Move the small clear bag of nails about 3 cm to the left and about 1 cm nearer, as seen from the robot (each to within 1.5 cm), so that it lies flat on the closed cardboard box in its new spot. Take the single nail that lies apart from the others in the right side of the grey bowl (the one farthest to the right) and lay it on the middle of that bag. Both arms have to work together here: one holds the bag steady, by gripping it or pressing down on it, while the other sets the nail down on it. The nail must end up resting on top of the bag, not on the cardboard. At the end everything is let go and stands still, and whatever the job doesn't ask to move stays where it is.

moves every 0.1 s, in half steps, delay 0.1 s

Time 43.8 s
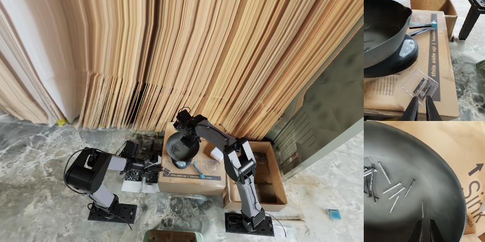C555 R516735376498598521566486574011 L480742342587549501502498400012

R496500500
hold
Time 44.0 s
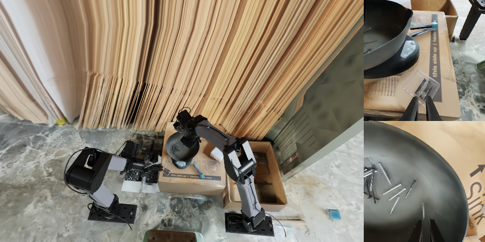C555 R515735377497598521565486574011 L480742342587549501502498400012

hold
hold
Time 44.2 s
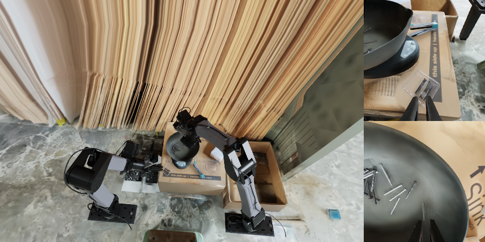C555 R515735377497598521565486575011 L480742342587549501502498400012

hold
R502508496 L504504500
R502518496 L506506499
R501524494498502500500 L508510499
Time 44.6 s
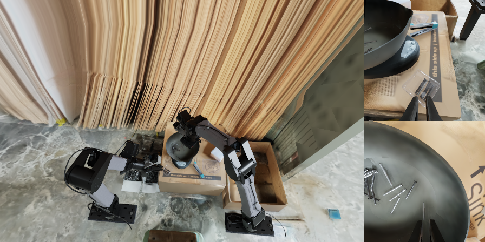C555 R516737376497598520565486575011 L480742342587548501502498400012

R500524496 L510510497
R498522500 L510512497
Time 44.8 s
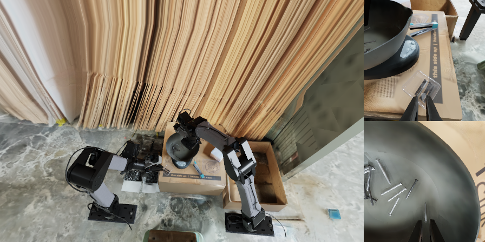C555 R516739375498598520565487575011 L481743342588548500501498400012

R498522502 L510514499
R496520502 L506510501
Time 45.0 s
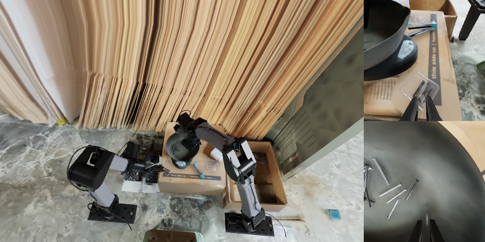C555 R516740375498598519565487575011 L482744341588548500501497400012

R496520502 L502506502
R498518500 L500504502
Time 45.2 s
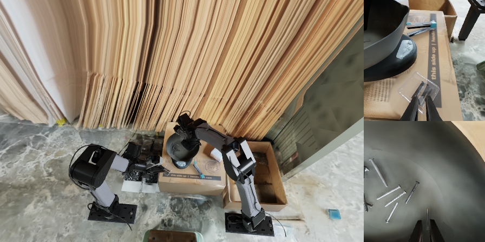C555 R516742375497598520565487575011 L482744342588547500501498400012

R500520498 L500504502
R502522496 L500504502
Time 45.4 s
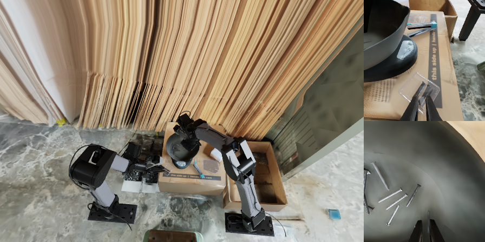C555 R515742376495598520565488575011 L482744342588547500501498400012

R505522493 L500504500
R507522491 L498504500
